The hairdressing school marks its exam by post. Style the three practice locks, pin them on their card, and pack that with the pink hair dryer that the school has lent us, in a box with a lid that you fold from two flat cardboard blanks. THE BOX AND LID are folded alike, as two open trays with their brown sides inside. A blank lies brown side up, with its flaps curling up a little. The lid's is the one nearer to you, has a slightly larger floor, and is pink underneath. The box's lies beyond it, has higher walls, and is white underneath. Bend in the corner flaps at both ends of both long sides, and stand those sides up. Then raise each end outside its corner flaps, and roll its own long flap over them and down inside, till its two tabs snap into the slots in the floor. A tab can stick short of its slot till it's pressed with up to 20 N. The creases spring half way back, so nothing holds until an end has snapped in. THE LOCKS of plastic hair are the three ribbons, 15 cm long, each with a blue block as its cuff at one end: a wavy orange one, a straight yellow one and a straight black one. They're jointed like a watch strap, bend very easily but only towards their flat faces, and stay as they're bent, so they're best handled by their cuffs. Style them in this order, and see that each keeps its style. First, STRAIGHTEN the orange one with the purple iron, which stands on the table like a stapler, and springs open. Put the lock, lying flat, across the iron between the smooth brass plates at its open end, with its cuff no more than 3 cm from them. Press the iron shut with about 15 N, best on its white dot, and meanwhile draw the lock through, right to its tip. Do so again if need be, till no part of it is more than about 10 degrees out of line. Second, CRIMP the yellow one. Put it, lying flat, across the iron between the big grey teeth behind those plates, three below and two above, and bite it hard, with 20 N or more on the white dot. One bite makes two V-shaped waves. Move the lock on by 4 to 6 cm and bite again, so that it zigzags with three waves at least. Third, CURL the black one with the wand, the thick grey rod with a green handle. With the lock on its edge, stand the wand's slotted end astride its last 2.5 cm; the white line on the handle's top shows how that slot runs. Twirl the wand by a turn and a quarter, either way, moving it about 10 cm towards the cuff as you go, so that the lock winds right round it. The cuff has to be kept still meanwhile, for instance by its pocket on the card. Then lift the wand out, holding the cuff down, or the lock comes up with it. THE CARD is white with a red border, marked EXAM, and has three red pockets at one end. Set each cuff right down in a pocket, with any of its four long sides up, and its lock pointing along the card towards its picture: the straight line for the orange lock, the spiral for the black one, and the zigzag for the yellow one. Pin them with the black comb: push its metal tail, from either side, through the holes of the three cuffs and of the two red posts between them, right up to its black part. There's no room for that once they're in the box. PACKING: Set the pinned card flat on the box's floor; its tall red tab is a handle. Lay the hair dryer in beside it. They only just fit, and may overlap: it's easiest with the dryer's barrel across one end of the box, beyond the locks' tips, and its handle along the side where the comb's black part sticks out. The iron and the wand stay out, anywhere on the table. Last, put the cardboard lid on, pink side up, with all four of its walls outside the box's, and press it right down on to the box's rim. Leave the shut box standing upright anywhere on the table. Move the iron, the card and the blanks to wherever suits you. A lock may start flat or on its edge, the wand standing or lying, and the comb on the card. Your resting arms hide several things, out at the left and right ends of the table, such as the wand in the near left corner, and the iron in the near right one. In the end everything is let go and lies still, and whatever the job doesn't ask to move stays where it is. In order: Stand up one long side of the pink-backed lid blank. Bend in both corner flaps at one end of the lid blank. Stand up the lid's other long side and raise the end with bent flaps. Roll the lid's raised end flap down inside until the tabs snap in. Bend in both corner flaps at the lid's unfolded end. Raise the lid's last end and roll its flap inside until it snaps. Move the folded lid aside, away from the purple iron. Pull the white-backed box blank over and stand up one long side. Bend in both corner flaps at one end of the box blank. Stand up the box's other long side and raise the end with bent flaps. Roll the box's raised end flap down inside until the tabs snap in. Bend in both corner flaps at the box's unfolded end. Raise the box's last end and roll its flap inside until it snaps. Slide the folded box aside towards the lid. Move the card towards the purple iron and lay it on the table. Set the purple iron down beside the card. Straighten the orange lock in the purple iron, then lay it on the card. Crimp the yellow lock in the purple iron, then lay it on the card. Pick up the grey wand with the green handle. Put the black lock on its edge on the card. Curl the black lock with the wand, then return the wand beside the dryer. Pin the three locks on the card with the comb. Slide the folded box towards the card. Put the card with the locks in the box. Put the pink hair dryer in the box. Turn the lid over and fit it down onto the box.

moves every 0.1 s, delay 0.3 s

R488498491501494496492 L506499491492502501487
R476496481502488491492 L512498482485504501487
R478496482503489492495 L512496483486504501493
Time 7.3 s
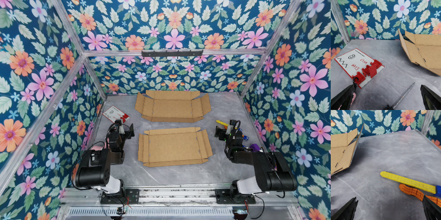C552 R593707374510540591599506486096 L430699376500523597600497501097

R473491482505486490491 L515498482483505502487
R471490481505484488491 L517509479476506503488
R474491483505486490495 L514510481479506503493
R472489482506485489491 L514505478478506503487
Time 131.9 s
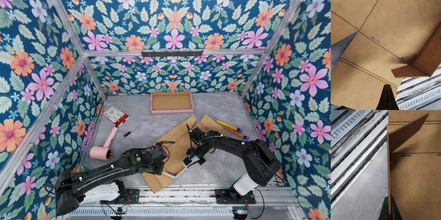C552 R527714312448576460440500580004 L485697308528594519590481461001

R500508505 L484504503507528502500
R500508505 L485505503507526501505
R500508505 L487507503506524501505
R500508505 L489507502506522500506
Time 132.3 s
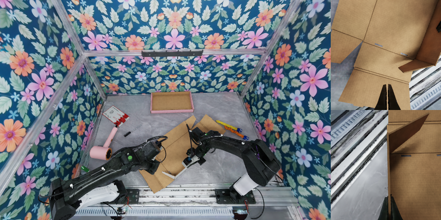C552 R527714312448576460440500580004 L480695311532592521579486441003

R500508505 L490507503505521499505
R500508505 L489508505505520498508
R500508505 L488509506505520497506
R500508505 L488510506505521496509
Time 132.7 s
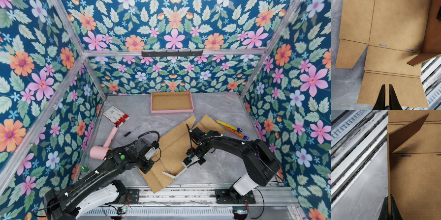C552 R527714312448576460440500580004 L475695313536591521570489429008

R500508505 L489509505506521495507
R500508505 L484511509507525492516
R500508505 L479513512509528490513
R500508505 L475514514510531488519
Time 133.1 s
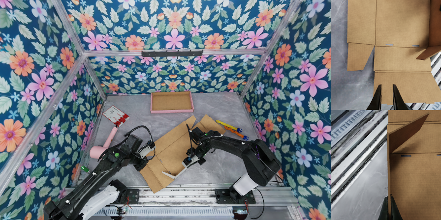C552 R527714312448576460440500580004 L468696317541589521560491420022

R500508505 L478514513511535486513
R500508505 L481513512512537484519
R500508505 L482509513514537483513
R500508505 L488506514517533482514
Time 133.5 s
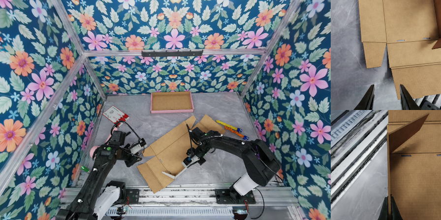C552 R527714312448576460440500580004 L456701324551584517545490411046

R500508505 L494507514518529483508
R500508505 L506515508515522484505
R500508505 L514521504512516485500
R500508505 L518523503510510486500
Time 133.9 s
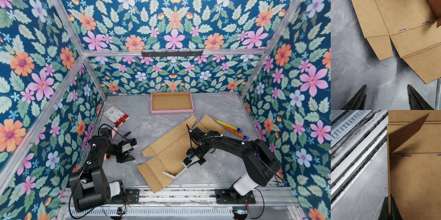C552 R527714312448576460440500580004 L449705329564576509522493403062

R500508505 L519524501507506487500
R500508505 L517522502506504488500
R500508505 L514514503505502490500
R500508505 L512511502504501491500
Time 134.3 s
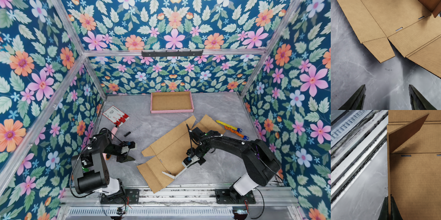C552 R527714312448576460440500580004 L451713330572569505509498400063

R500508505 L512510500503501492500
R500508505 L512511498501501491500
R500508505 L512511496500502491500
R500508505 L512510496500501492500
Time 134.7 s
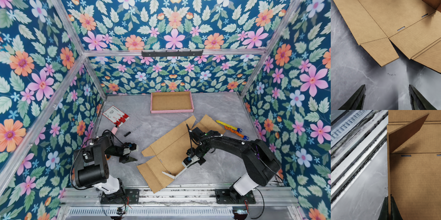C552 R527714312448576460440500580004 L453717332575566508508503400063

R500508505 L512509495500501492500
R500508505 L512509495500501492500
R500508505 L510507495499501492500
R500508505 L509505494499500493500
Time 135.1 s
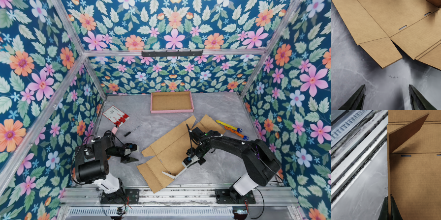C552 R527714312448576460440500580004 L454720332576564507506504400063

R500508505 L509502493499500494500
R500508505 L509501493498500494500
R500508505 L509501493498500494500
R500508505 L508500493498500494500
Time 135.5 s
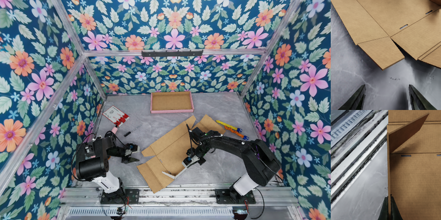C552 R527714312448576460440500580004 L455721333577563508506505400063

R500508505 L508500493498500494500
R500508505 L508500492498500494500
R500508505 L508500492498500494500
R500508505 L508500492498500494500
R500508505 L508500492497500494500
R500508505 L508500492497500494500
R500508505 L507501494498500495500
R500508505 L506501494498500495500
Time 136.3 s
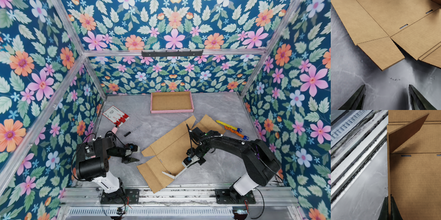C552 R527714312448576460440500580004 L455721332578562508506505400063

R500508505 L506501494498500495500
R500508505 L506501494498500496500
R500508505 L505501494498500496500
R500508505 L505502494498500496500
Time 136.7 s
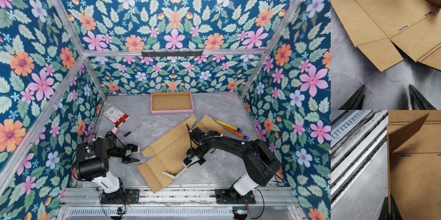C552 R527714312448575460440500580004 L455721332578562508506505400063

R500508505 L505501494498500496500
R500508505 L505501494498500496500
R500508505 L505501494498500496500
R500508505 L505501494498500496500
R500508505 L505501494498500496500
R500508505 L504501495498500497500
R500508505 L503501498
R500508505
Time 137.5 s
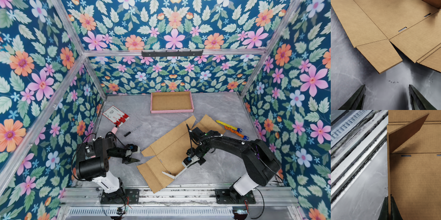C552 R527714312448575460440500580004 L456721331579560507506504400063

R500508505
R500508505
R500508505
R500508505 L505501496
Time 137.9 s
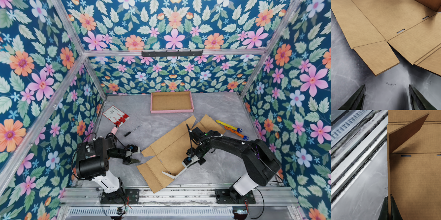C552 R527714312448575460440500580004 L457722331580559507506503400063

R500508505 L510501493500501500500
R500508505 L513501490
R500508505 L513499493502500501500
R500508505 L512497497504499501500
R500508505 L512497498504499501500
R500508505 L513497504503499500500
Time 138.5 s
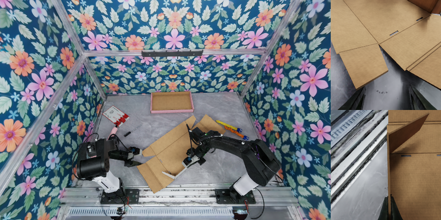C552 R527714312448575460440500580004 L461723326581559503503501400063

R500508505 L513497509503500499500
R500508505 L514496514503500499500
R500508505 L514496515503500498500
R500508505 L513492513508497498500
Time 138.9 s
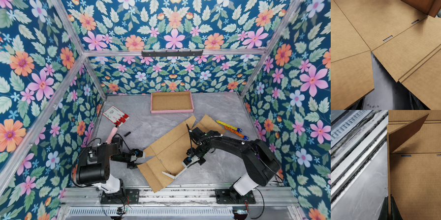C552 R527714312448575460440500580004 L465723325581559503501503400063

R500508505 L511488511513494498500
R500508505 L508483508519492499496
R500508505 L507477510523491499500
R500508505 L508477513522499499500
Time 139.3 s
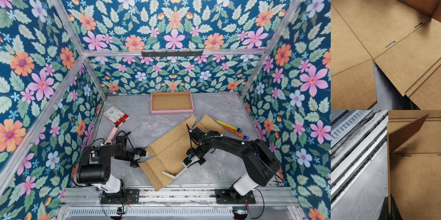C552 R527714312448575460440500580004 L470723325581559506501509400062

R500508505 L510478515519507499500
R500508506 L509484515511507500500
R500508505 L506486517507502499500
R500508505 L501490517501493498506
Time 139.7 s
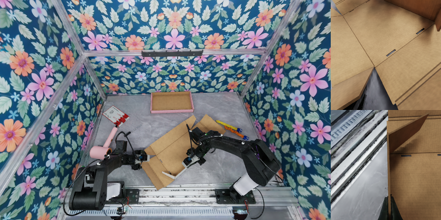C552 R527714312448575460440500580004 L472718325581556516502524403060

R500508506 L498493519496486498506
R500508505 L496495521493480498509
R500508506 L494497520492477499505
R500508505 L493499522490476499508
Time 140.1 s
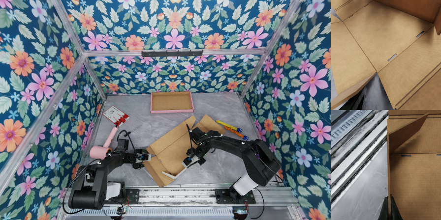C552 R527714312448575460440500580004 L473718326582555516505521402066

R500508505 L492501523489476499506
R500508506 L494506526485481498511
R499508505 L495509526483485498508
R499508505503499499497 L496508525488489499500
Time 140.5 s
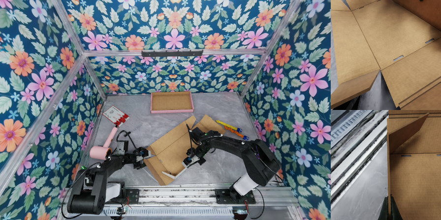C552 R527714312448575460440501580004 L473718328580555523523507403076

R499508505503499499497 L499503524494497501505
R499508505503499499497 L501495525502504501505
R499508506503499499497 L503494524504508501500
R499508505503499499497 L505494519505511501500
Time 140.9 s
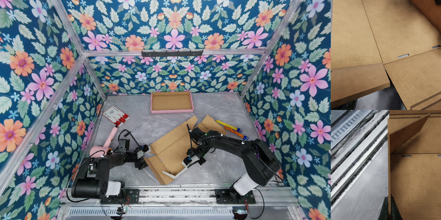C552 R527714312448575460441502580004 L473722330580557518530488405084

R499508505503499499497 L507494513505513500500
R499508505503499499497 L508494511505515500500
R499508505503499499497 L507495510505513500500
R499508505503499499497 L504495508505509500500
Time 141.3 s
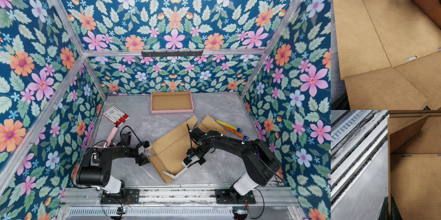C552 R527714312448575460441502580004 L474723335581558510521487403086

R499508506503499499497 L502494506505505500500
R499508506503499499497 L502494506505503500500
R499508506503499499497 L502494507505502499500
R499508506503499499497 L502494508505502499500
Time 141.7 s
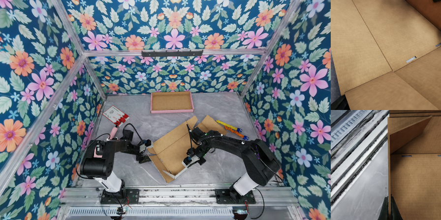C552 R527714312448575460441502581004 L475723336581558503512488401086

R499508505503499499497 L502494508505502499500
R499508505503499499497 L502494508505502499500
R499508505503499499497 L502494508504501499500
R499508506503499499497 L502494508504501499500
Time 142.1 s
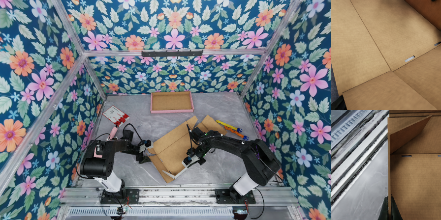C552 R527714312448575460441502581004 L475723335581558502511488401086

R499508506503499499497 L502494508504501499500
R499508505503499499497 L502494508504501499500
R499508506503499499497 L502494508504501499500
R499508506503499499497 L502494508504501499500
R499508505503499499497 L503493505505504501500
R499508505503499499497 L504493502506508502500
R499508505503499499497 L505493499507510503500
